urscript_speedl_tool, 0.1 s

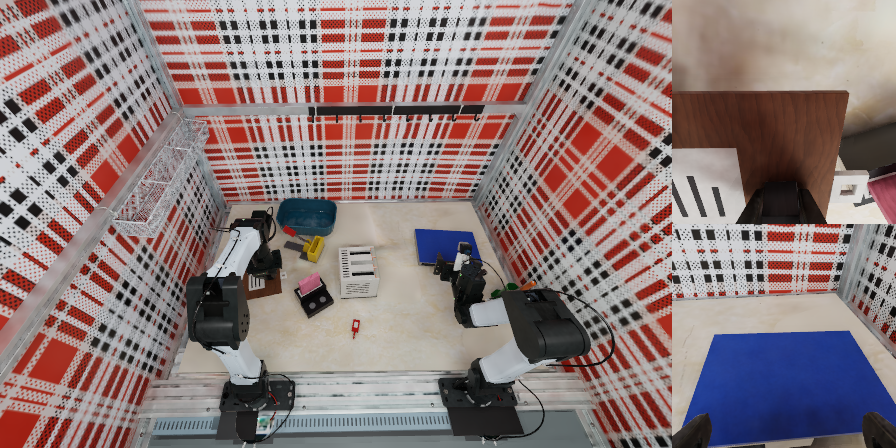R 401 789 526, 16 24 96, 99 -6 -15, 91. L -216 782 452, 1 100 3, 98 -2 21, 18. Camera 896, 0 76 65, 100 0 0

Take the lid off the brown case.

speedl(in_tool([0.000, 0.000, 0.000, 0.00, 0.00, 0.00]), a=5) # right
rq_move(0) # right
speedl(in_tool([0.049, 0.041, 0.061, -0.08, 0.13, -0.02]), a=5) # left
rq_move(255) # left
